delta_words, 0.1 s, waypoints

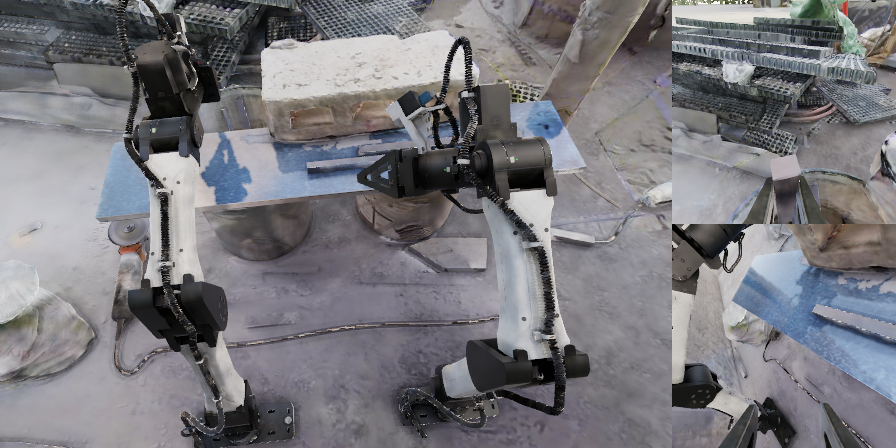R 43 485 389, -86 44 27, 51 64 58, 42. L -277 459 639, -12 20 97, 99 0 12, 15. Camera 920, -2 85 53, 100 2 0

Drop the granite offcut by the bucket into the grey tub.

R left 1 tipaway 0 close 1 L left 1 down 5 tipnear 1 close 15
